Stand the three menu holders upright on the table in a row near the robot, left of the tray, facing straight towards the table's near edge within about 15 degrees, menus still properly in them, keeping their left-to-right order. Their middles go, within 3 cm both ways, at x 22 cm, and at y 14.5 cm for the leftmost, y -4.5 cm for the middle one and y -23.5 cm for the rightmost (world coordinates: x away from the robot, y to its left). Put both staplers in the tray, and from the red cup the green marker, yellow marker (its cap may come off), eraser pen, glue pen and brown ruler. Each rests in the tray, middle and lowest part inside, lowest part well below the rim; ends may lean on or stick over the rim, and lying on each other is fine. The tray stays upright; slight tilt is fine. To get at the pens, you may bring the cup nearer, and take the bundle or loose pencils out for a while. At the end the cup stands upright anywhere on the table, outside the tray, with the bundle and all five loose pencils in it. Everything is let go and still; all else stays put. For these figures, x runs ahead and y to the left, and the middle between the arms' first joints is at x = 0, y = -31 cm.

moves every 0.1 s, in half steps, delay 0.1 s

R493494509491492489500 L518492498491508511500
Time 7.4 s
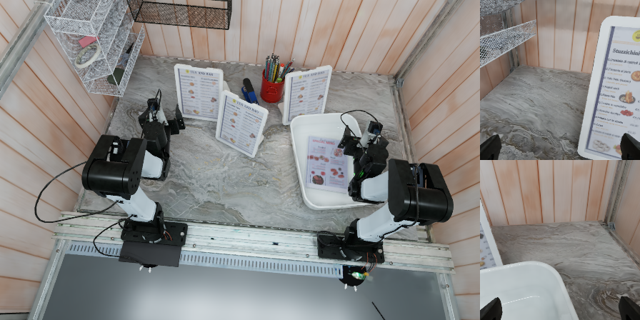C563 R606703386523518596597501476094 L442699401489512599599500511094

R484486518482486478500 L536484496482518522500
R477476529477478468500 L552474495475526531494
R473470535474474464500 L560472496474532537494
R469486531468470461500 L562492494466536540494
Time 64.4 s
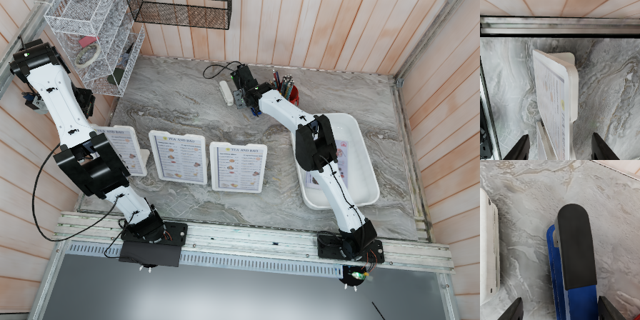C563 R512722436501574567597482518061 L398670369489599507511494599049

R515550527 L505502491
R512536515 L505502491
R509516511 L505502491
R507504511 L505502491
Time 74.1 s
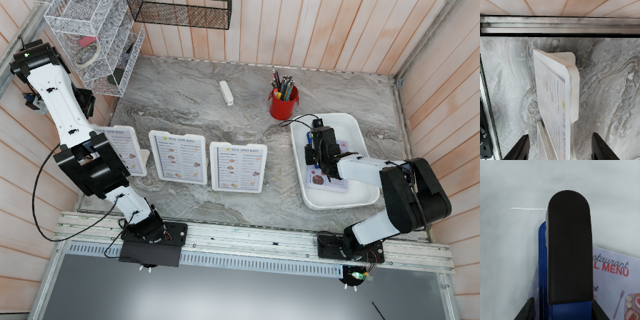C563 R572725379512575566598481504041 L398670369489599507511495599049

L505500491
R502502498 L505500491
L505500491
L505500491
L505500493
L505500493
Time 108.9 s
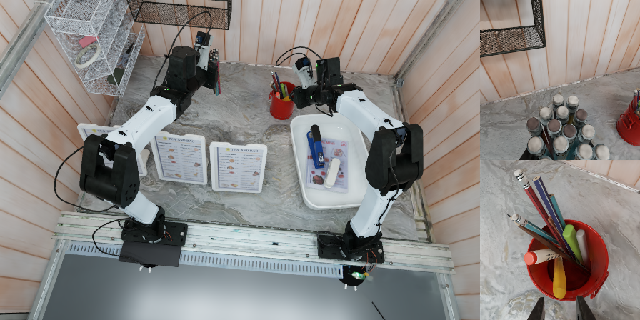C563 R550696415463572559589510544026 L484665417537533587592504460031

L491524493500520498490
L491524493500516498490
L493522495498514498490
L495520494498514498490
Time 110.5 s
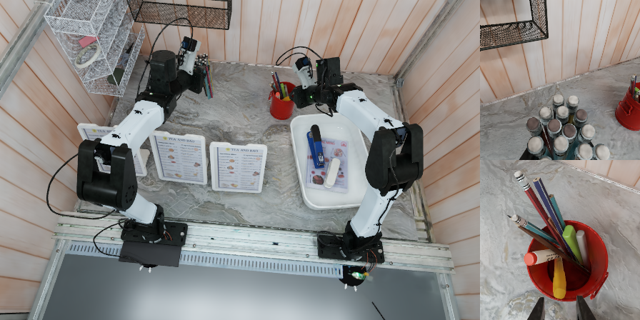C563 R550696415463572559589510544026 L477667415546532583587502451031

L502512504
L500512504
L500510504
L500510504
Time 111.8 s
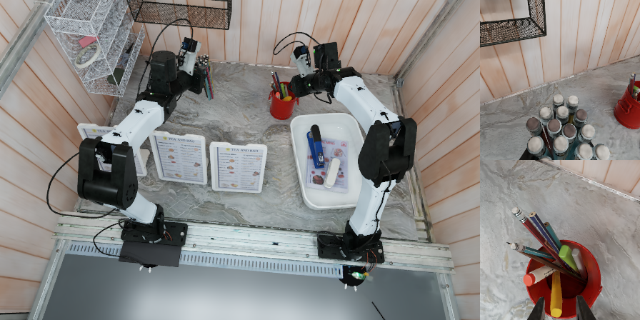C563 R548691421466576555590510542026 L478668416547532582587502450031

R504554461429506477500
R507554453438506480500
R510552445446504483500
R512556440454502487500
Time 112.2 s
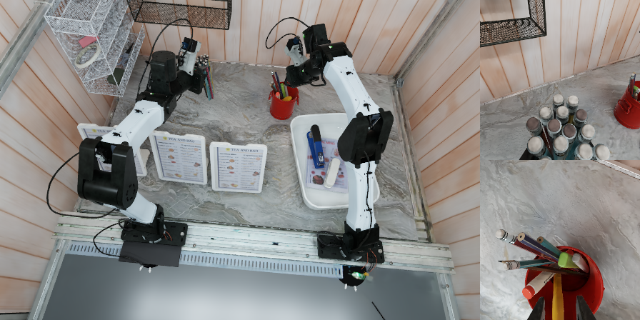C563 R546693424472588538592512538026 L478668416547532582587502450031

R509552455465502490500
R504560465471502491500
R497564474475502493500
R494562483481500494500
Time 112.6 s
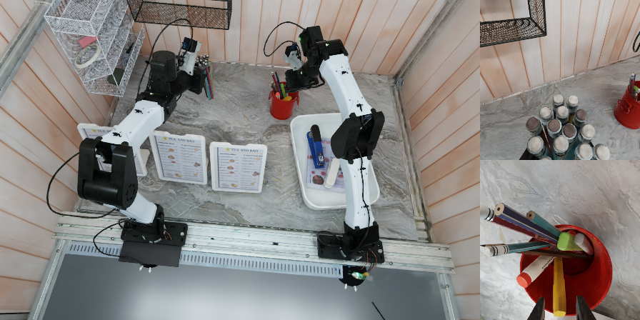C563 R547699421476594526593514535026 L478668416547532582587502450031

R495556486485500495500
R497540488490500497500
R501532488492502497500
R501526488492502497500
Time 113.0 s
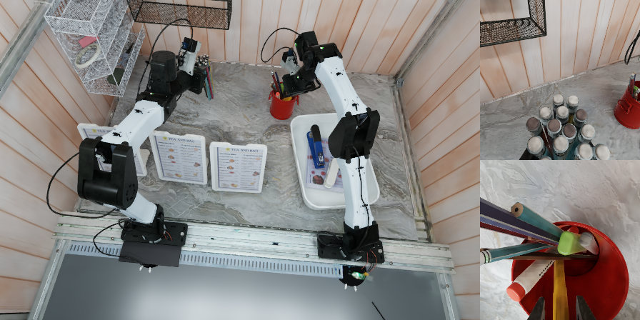C563 R546703420477595523593514535026 L478668416547532582587502450031

R501520488492500497500
R501512488494500499500
R499512488494500499500
R499514488494500499500
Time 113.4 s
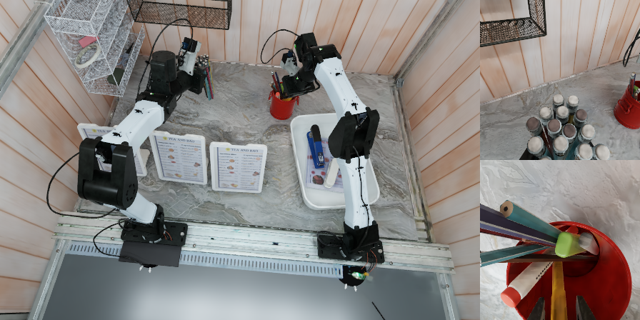C563 R546704420478595523593513535026 L478669416546532582587502450031

R501510490
R501506492496500498495
R502502496498500500495
R502500496498500500490
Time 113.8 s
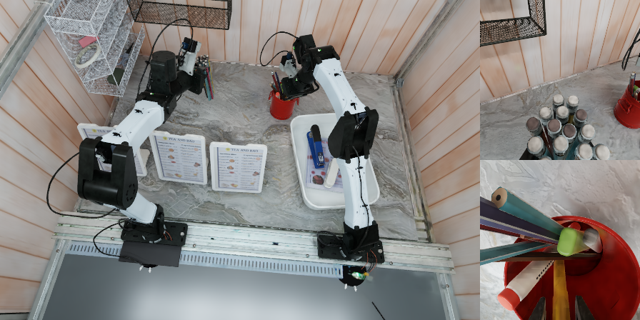C563 R546706419478595521593514535022 L478669416546533582587502450031

R502500498498500500490
R502500498498500500491
R502498498500500500493
R502498498500500500495
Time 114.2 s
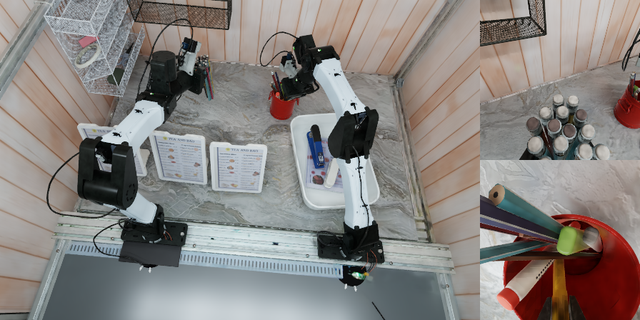C563 R546706419478595521593514535014 L478669416546533582587502450031

R502500498498500500495
R502480500504500502505
R502460502508500503500
R507438493513500505500
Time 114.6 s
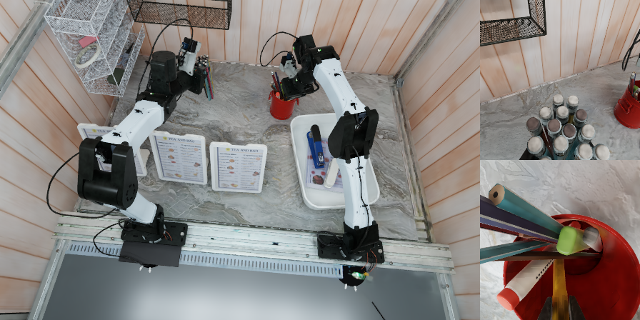C563 R546706419478595521593514535014 L478669416546533582587502450031

R514416482515500505500
R522392476519500506500
R524376477521500508500
R525372473521500508500
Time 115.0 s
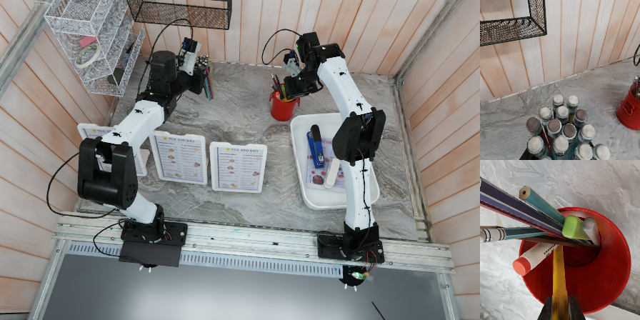C563 R547696415477594524593514535014 L478669416546533582587502450031

R531378469517500506500
R533388464515498505500
R530390461515496505500
R524400463515496507500
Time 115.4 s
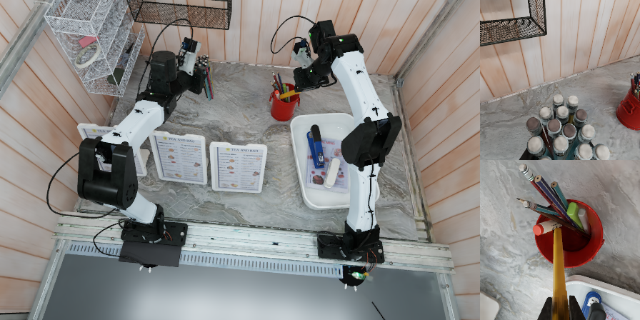C563 R552684411477593528593513534014 L478669416546533582587502450031

R521408466515496507500
R514430478515496507500
R507450491513496505500
R502464498511496505500
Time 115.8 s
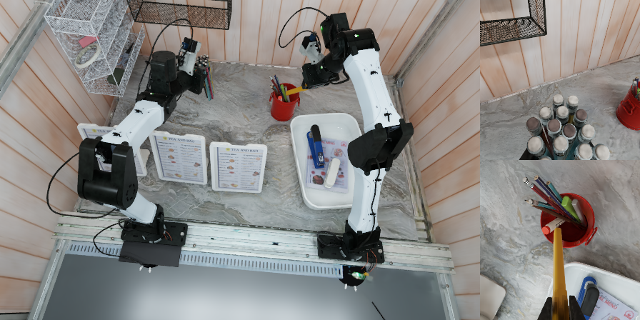C563 R555674406475592531593513535014 L478669416546533582587502450031

R500474502508496503500
R500474504510496503500
R501472506510498503500
R501476506510498503500
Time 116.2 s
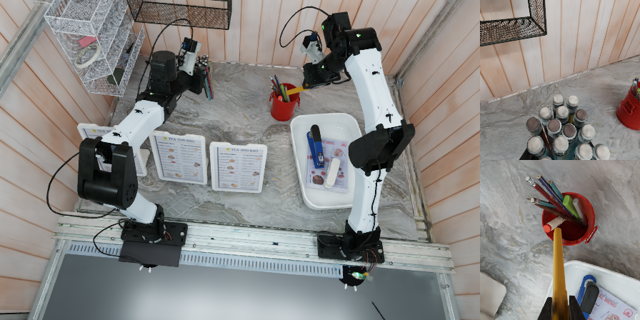C563 R555674405475592530592513536014 L478669416546533582587502450031

R501476506510498503500
R498480504508500503500
R498488502
hold
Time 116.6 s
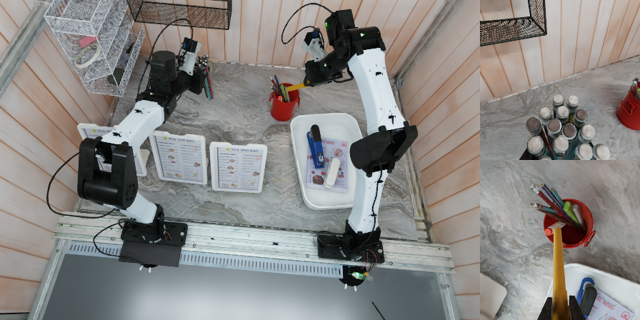C563 R555670406474590534592513537014 L478669416546533582587502450031

R498506502
R500510500
R500510500
R500510498
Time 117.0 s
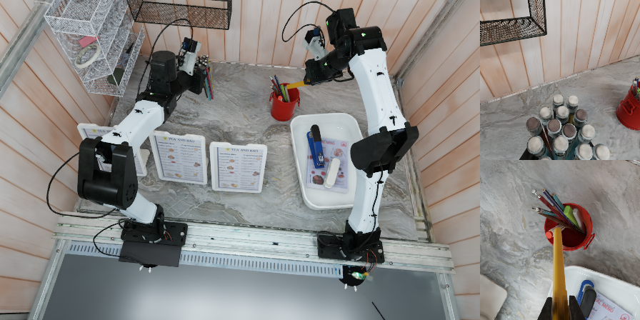C563 R555670406473590535592513537014 L478669416546533582587502450031

R500506498
R500506498
hold
hold
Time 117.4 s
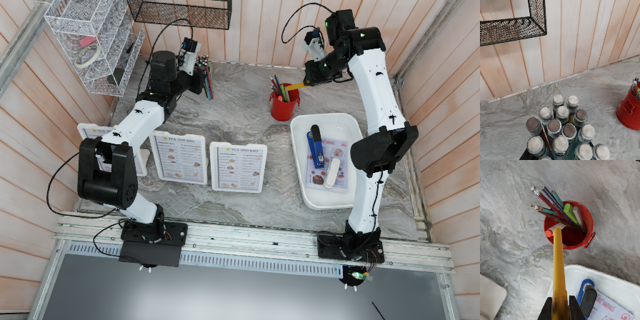C563 R555671406473590534592513537014 L478669416546533582587502450031

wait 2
R529498493504496504500
R557496486509494507500
R563490485511492507500
R563486487521490510500
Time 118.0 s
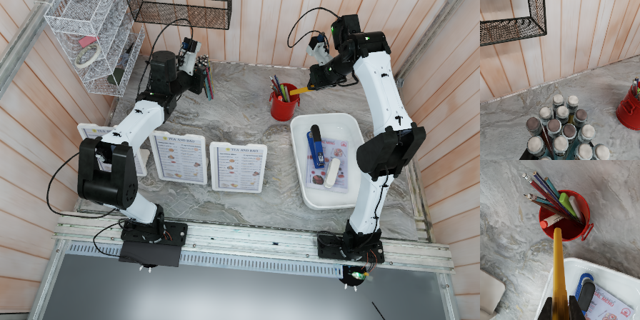C563 R563673403472590533592516535014 L478669416546533582587502450031

R555496484527484511500
R553512472525480511500
R548516475529478511500
R546520479535480510500
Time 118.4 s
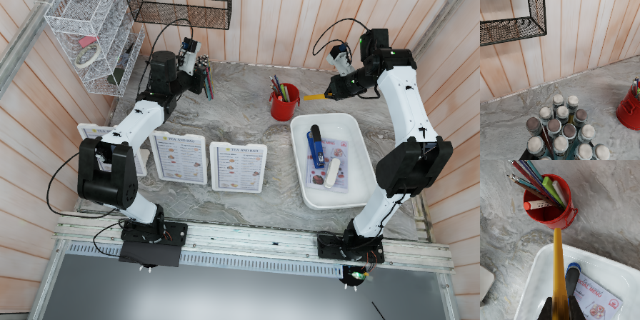C563 R574675396466586539590518539014 L478669416546533582587502450031

R538530474535478510500
R531532473537478508500
R530532475539480506500
R529534473539480506500
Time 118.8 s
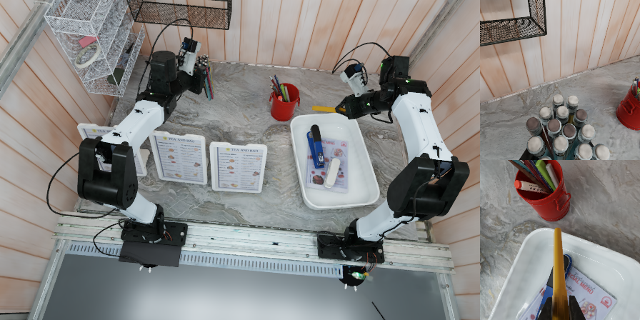C563 R582684387460579546587518545014 L478669416546533582587502450031

R527536473541482504500
R529536473542482502500
R527536471542482502500
R527536473542482500500
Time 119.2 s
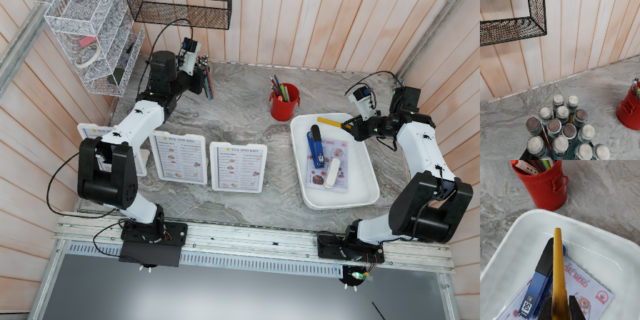C563 R588694379456571555586514550014 L478669416546533582587502450031

R527538473542482498500
R522534476540484496500
R516538482536484496500
R511536491532486495500
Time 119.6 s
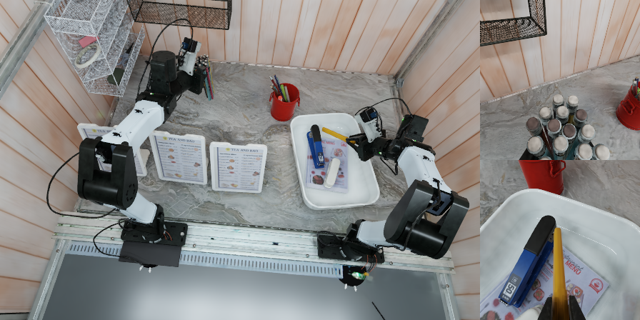C563 R594703372455563564584506553014 L478669416546533582587502450031

R506530497526486495500
R500528504518488496500
R499528508514490499500
R497534506508492501500
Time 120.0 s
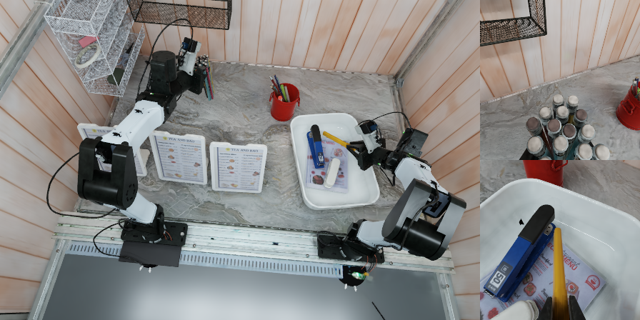C563 R595708371454558568583499556014 L478669416546533582587502450031

R496530504504494502500
R496524504504494502500
R496522504
R496524500
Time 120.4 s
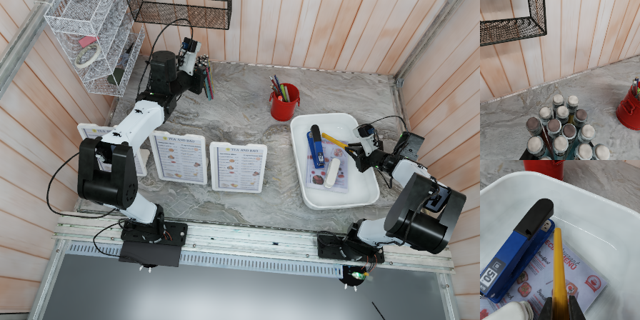C563 R595712372454556569582497557014 L478669416546533582587502450031

R496526500
R496526500
R496522500
R494516499
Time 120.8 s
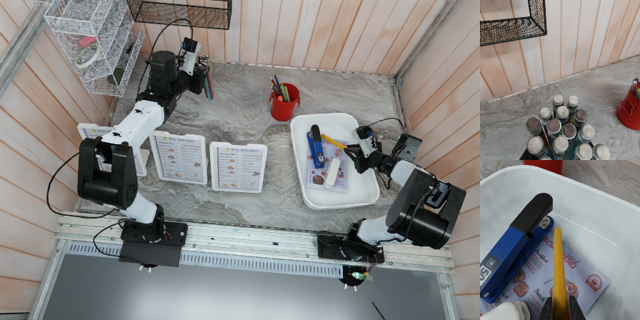C563 R595715372454556569582497557014 L478669416546533582587502450031

R494510499
R494510499498496504514
R494510497498496504511
R493512495496496504506
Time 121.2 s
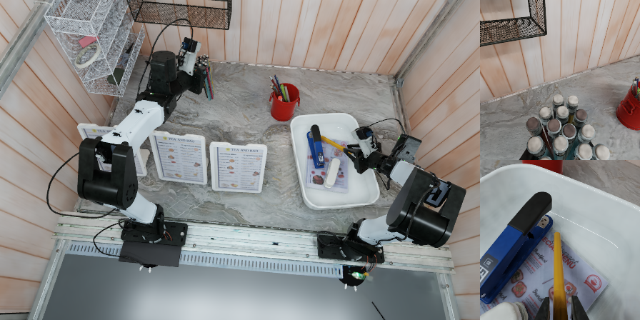C563 R595715372454556569582496557026 L478669416546533582587502450031

R493510495496498504500
R496508496
R498504496
hold
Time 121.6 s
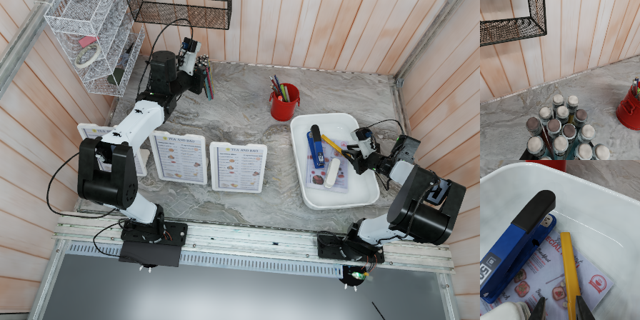C563 R594716371452556568581498558025 L478669416546533582587502450031

hold
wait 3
R500470500
R498436500
R485418514488506503500
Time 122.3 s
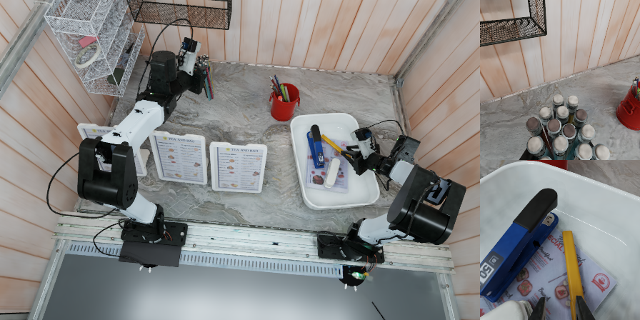C563 R594715371452556567581500558025 L478669416546533582587502450031

R475410531481512506500
R459444534463520512500
R455476533451530515500
R459492532447538512500
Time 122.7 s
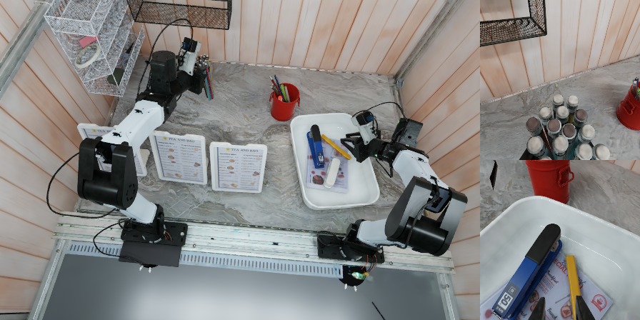C563 R587702376451560563582509556025 L478669416546533582587502450031

R464498538447542510500
R466496544450546507500
R469494547452550505500
R467492550456552501500
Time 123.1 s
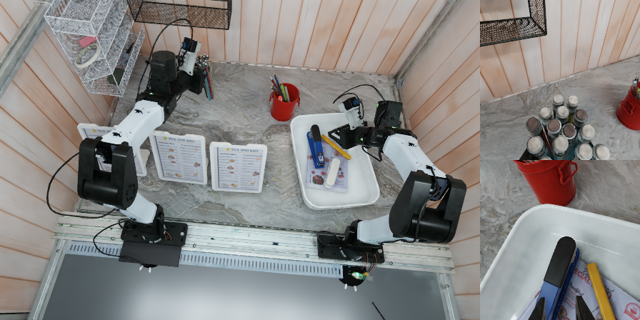C563 R578702382455573552588526539025 L478669416546533582587502450031

R465490550458554498500
R465490550461556496500
R465490550463560496500
R463488552467562493500
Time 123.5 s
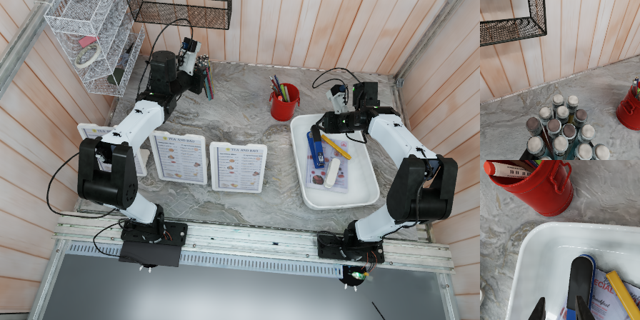C563 R570701389463582545593532519025 L478669416546533582587502450031

R463488552469564491500
R461486552475564489500
R461486552479566488500
R461486550482568486500
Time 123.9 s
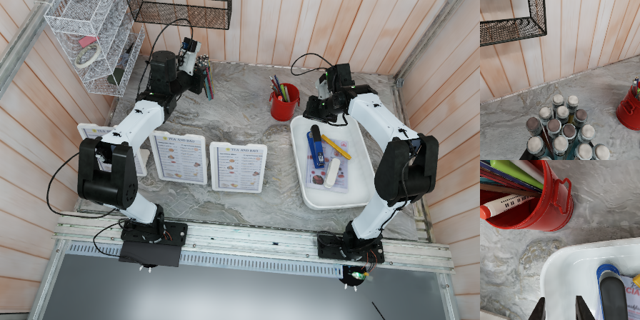C563 R560700398475589538595531491025 L478669416546533582587502450031

R461486552486568485500
R461484552492570485500
R463484550498568484500
R483488532500554484500
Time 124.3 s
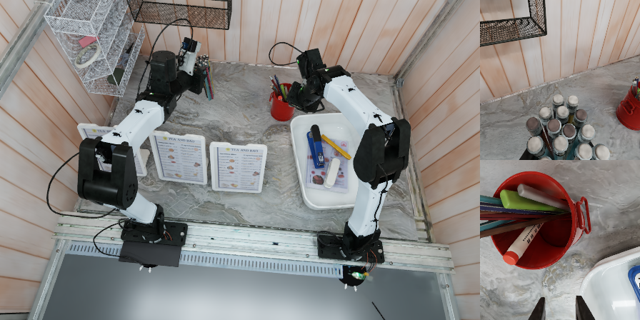C563 R547698408490593536589525461025 L478669416546533582587502450031

R489488527505550485500
R495488527507546485500
R490484535508542485500
R489486527509534487500
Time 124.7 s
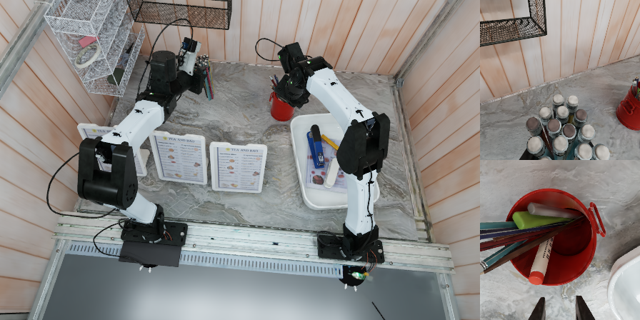C563 R542698413500593537580522444025 L478669416546533582587502450031

R494488519509530487500
R501490514509526487500
R500488516511524487500
R500488516511522489500
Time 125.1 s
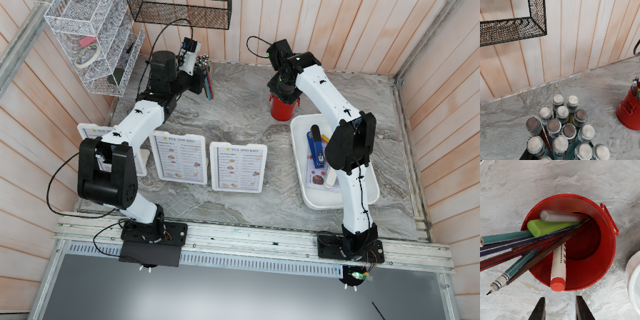C563 R540697415505592538575522438025 L478669416546533582587502450031

R498488516511520489500
R500488516511518489500
R500488516511518489500
R503490512509514489500
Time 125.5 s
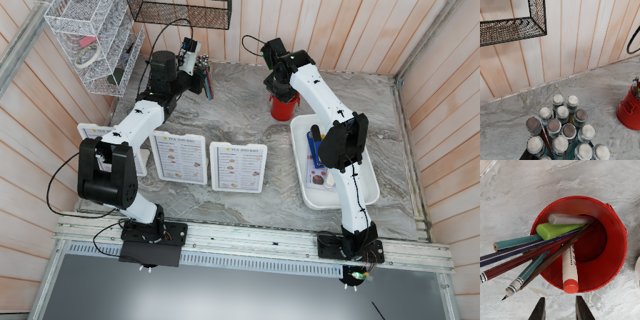C563 R537697418508591540570523433025 L478669416546533582587502450031

R507490507507510489500
R510490503505508489500
R511490505507508489500
R509490507507506489500
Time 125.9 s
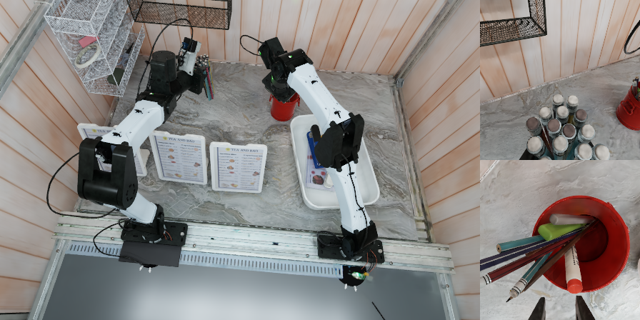C563 R537697418509591540569523431025 L478669416546533582587502450031

R509492507507506489500
R507492505507504491500
R506494503505504493500
R506496501504502496500
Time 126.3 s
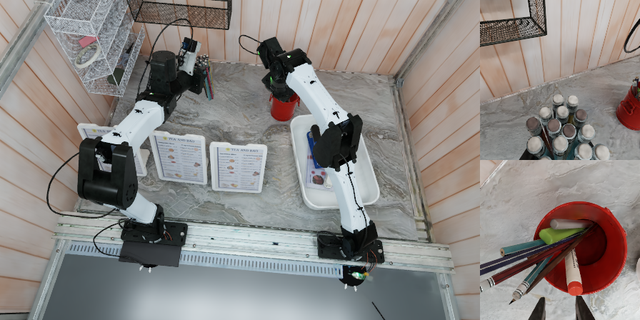C563 R538696419513590541569522431025 L478669416546533582587502450031

R504498502
hold
hold
R498494500
